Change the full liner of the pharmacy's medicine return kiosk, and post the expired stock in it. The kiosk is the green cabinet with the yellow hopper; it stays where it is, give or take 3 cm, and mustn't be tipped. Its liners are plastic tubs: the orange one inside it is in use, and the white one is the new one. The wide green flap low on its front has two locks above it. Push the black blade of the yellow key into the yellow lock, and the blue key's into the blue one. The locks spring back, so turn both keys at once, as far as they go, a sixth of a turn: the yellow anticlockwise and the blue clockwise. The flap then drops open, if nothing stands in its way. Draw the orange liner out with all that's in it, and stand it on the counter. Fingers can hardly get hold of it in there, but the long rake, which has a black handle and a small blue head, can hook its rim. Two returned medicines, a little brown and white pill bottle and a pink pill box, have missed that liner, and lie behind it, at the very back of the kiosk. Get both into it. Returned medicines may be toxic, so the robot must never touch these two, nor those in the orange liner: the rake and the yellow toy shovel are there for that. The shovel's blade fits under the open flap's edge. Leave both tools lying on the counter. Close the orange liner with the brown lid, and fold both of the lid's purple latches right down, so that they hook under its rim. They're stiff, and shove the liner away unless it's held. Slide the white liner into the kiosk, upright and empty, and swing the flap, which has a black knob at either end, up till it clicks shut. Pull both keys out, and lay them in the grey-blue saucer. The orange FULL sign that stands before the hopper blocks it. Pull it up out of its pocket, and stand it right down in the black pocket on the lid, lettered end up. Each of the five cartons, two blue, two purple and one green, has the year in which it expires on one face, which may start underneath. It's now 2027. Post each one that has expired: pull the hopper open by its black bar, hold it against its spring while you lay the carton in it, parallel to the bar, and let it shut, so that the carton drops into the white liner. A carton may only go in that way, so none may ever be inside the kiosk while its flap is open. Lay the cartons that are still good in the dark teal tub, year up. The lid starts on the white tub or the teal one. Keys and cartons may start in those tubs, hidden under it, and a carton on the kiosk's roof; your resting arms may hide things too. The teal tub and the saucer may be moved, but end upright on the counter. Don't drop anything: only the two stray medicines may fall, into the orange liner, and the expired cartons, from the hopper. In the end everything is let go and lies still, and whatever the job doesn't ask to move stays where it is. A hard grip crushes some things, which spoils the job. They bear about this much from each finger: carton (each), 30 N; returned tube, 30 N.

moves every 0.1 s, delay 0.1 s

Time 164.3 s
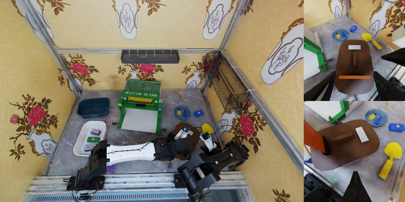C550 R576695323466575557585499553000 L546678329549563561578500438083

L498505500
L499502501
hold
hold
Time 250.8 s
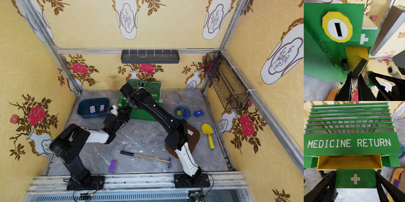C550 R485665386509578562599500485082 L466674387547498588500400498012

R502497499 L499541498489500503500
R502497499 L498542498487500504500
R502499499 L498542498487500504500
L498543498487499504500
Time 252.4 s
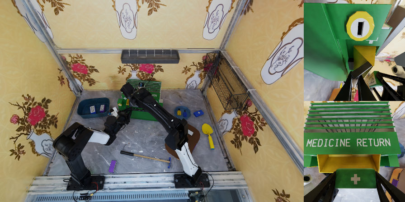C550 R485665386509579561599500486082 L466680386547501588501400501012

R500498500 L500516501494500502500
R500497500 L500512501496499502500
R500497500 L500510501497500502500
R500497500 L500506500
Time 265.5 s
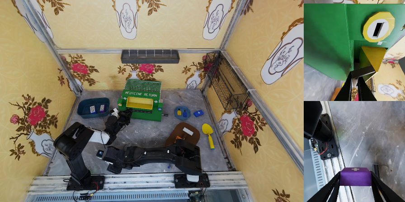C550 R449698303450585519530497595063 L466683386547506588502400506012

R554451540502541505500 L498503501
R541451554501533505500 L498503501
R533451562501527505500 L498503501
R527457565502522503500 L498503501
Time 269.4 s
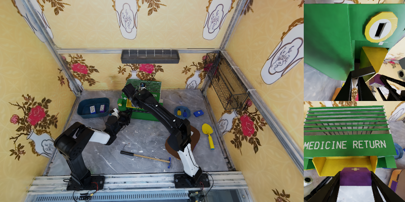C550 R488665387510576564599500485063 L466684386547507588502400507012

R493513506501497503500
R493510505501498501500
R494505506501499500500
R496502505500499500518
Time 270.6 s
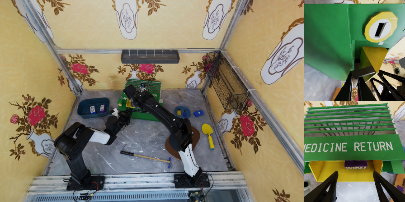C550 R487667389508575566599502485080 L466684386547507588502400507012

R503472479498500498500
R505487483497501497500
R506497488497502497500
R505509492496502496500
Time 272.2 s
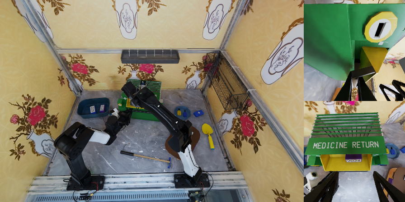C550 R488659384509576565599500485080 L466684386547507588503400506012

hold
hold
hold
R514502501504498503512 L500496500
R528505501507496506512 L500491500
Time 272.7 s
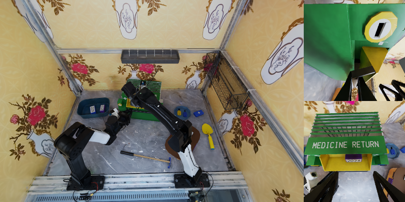C550 R488659384510576565599500485080 L466684386547507588503400506012

R548503494510494506506 L500486499
R557482496515492511500 L500482499
R557476499517490512500 L500480499
R552483502517487511500 L500479500
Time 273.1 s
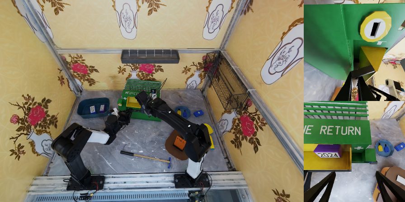C550 R508671378511576564599496487091 L466683386547509588504400508012

R547495507515485508500 L501477501
R545504510514484506500 L501475503502499498500
R542505516514483506500 L501473504503499498500
R541504520516482506500 L501470506504499497500
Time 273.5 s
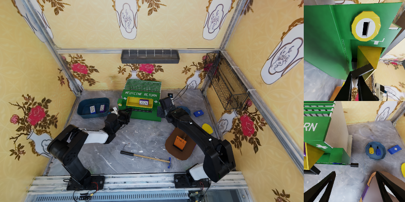C550 R528676377506572569600501491091 L466681386547512588505401511013

R539508524516481505500 L501467508505499497500
R538513527515480503500 L501464510506499496500
R537512528516480502500 L503461512507500496500
R537511529516481502500 L504457514508500495500
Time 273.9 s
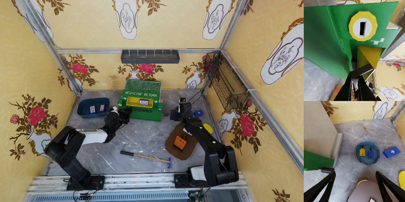C550 R551689381498569572600504499091 L466680386547516587507401515013

R539512527516481502500 L504454517509500494500
R540511526517481501500 L504448520511499493500
R543505529518481500500 L504443523513499492500
R545500532519481499500 L504436526516499492500
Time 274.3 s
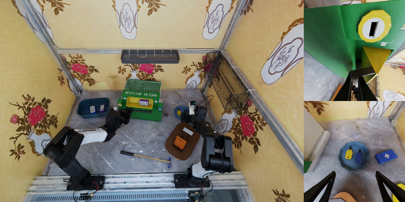C550 R570702387492566575600506505091 L466683386546524585510403522014

R547498533519481499500 L505432525519499491507
R550494535521482498500 L505429524521499490500
R549490533520483496500 L505427524523499489500
R547489530518485494500 L505425523524499488500
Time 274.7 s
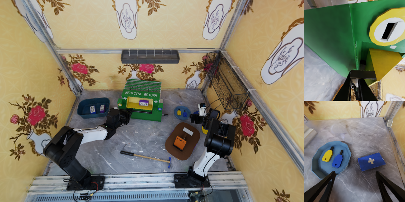C550 R590711393485560578599508513091 L466686387546531583513405528014

R527482523515487495500 L505425523524499488500
R508479516513489496500 L505425523524499488500
R495479509510490498500 L505425523524498488500
R493481508508491499500 L505425523524498488500
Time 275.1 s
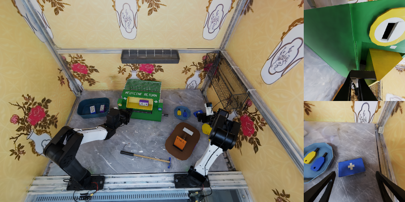C550 R601712398483555582598503518091 L466686387546531583513405528014

R494482507507493499500 L505425523524499488500
R495483507507494499500 L505425523524498488500
R496485506506495500500 L505425523524499488500
R498488504505496500500 L505425523524498488500
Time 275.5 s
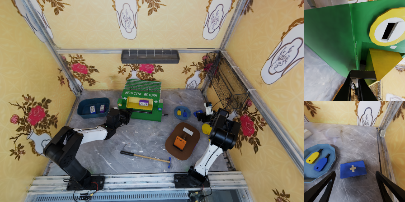C550 R600711399480552583597502522091 L466686387546531583513405528014

R499491503503498500500 L505425523524499488500
R499495501 L505425523524498488500
R499498500 L505425523524499488500
R501498500 L505425523524499488500
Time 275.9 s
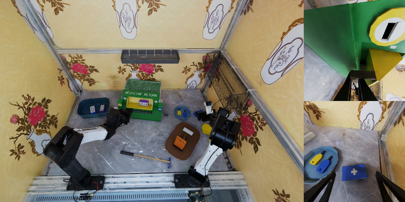C550 R599708400477549584597501526091 L466686387546531583513405528014

R501498500 L505425523524498488500
R501498500 L505425523524498488500
R501498500 L505425523524499488500
R501498500 L505425523524499488500
R501498500 L505425523524498488500
R501498500 L505425523524498488500
L505425523524499488500
L505425523524498488500
L505425523524498488500
L505425523524498488500
L505425523524498488500
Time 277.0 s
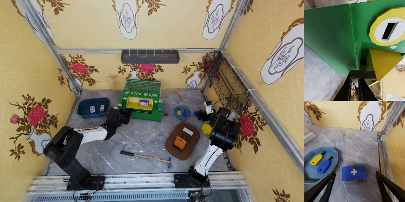C550 R599708400477549584597501526091 L466686387546531583513405528014

R500500500 L500500500500500500500
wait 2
L500498501
L500498501
hold
L500499500
L500500500
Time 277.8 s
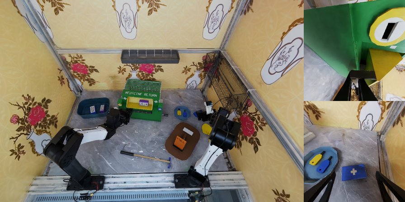C550 R599708400478549584597501525091 L466686387546531583513405528014

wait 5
L500495498503500499500
L501491496505500497500
L500487496508499496500
L499484496510499494500
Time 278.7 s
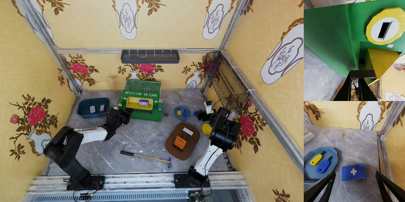C550 R599708400478549584597501525091 L466685387547527584512404525014

L499484497510498494500
L499485497509498493500
L499486498508498493500
L499486498507498493500
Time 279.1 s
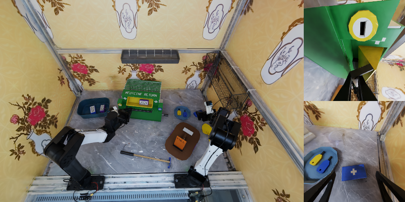C550 R599708400478549584597501525091 L466681386547517587509401514014

L499485500506498493500
L499482501506498493500
L499484501504498493500
L499485501504498494500
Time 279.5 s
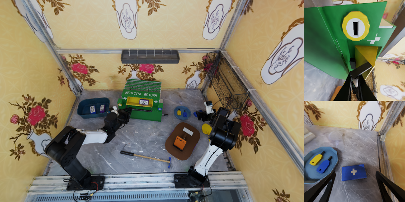C550 R599708400478549584597501525091 L466679386547512587508401510013

L500486501503498494500
L499487501503498494500
L499487501503498494500
L499487501503499494500
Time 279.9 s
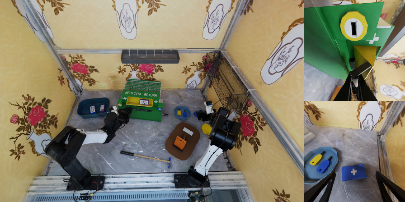C550 R599708400478549584597501525091 L466679386547512587508401509013

L500488500502499494500
L500490500502499494500
L499492500501499495500
L500493500501500497500
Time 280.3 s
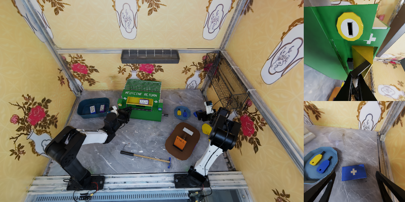C550 R599708400478549584597501525091 L466677386546509588505400508013

L500494500
L500494500
L500495500
L500495500
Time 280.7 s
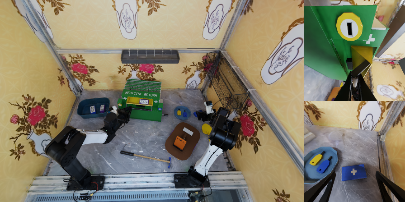C550 R599708400478549584597501525091 L466677386546509588503400508013

L500495500
L500496500
L501496500
L501496500
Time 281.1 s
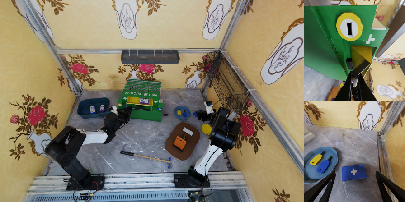C550 R599708400478549584597501525091 L466677386546509588503400508012

L501496499
L501496500
L501496500
L501497500
L500497500
L500497500
L500497500
R496511503 L501491503
R492522506501499500500 L501486505
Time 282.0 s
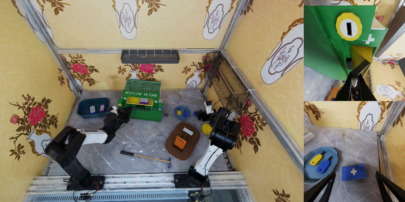C550 R599708400478549584597501525091 L466677386546508588503400508012

R493522506 L502481509
R495525501 L503479511
R498523497496501502500 L503479514
R499520495496501502500 L504480515
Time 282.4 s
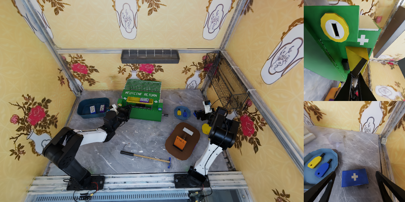C550 R598708403477546586596498527091 L466673388546508588502400508012

R499521495496501502500 L504483516
R499521495496501502500 L504485516
R498520495496501502500 L503490512
R499515495497501501500 L503493509
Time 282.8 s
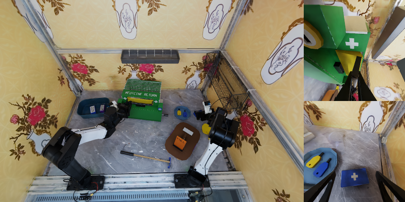C550 R598710403477547585596499526091 L466668391546508589502400508012

R500506498 L503495507
L503495506
L503495506
L503496506
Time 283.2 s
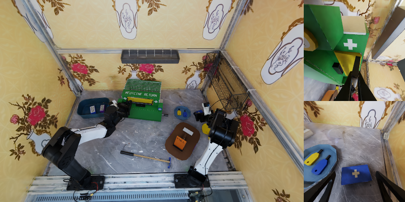C550 R597713402478549584597500526091 L466668392546509589502400509012

L502496505
L502497504
L502499502
L502499501
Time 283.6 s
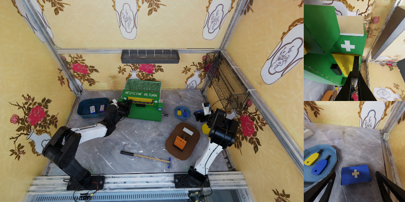C550 R598713402478549584597500525091 L467667393546509588502400509012

L502499501
L502499501
L502499501
L502499501
L502499501
L502499501
L502499501
L502499501
R499504502 L502499501
R498509505 L502499501
R498513507 L502499501
R498514508 L502499501
R499510510 L502499501
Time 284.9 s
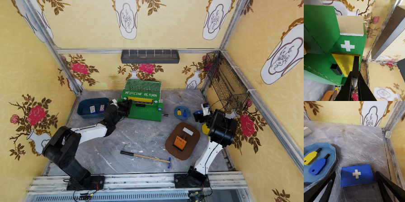C550 R597716402477550584597501526091 L467667393546509588502400508012

R501507512 L502499501
R502502511 L502499501
R502498508 L502499501
R502497505 L502499501
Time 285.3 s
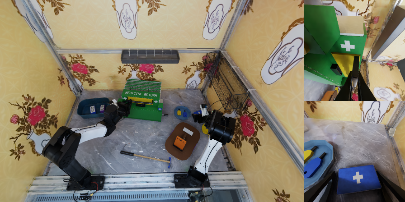C550 R596721404477550584597501526091 L467667393546509588502400508012

R502496504 L502499501
R501497504 L502499501
R501497504 L502499501
R501497503 L502499501
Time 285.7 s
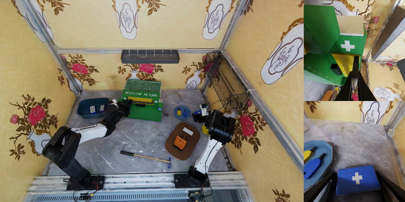C550 R596720404477549584597500526091 L467667393546509588502400508012

R501498502 L502499501
L502499501
L502499501
L502499501
L502499501
L502499501
R500500500500500500495 L502499501
R500500500500500500495 L502499501
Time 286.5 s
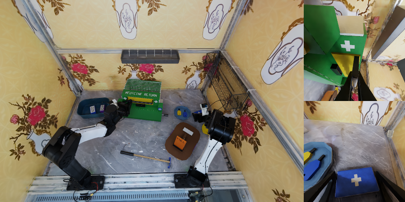C550 R596720405478549584597500526091 L467667393546509588502400508012

R500500500500500501494 L502499501
R500500500500500501494 L502499501
R500500500500500500494 L502499501
R500500500500499500494 L502499501
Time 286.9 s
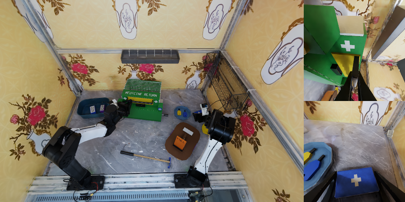C550 R597720405478549584597500525083 L467667393546509588502400508012

R500500500500499500494 L502499501
R500500500500499500494 L502499501
R499501499500499500494 L502499501
R499501498499499500495 L502499501
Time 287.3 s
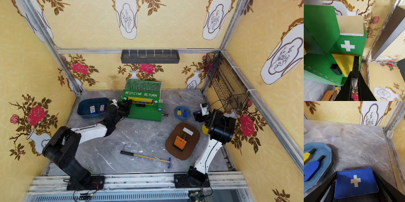C550 R597719406478549585597500525077 L467667393546509588502400508012

R499501498499499500495 L502499501
R498482498500500500507 L502499501
R497463498 L502499501
R481457492498500503500 L502499501
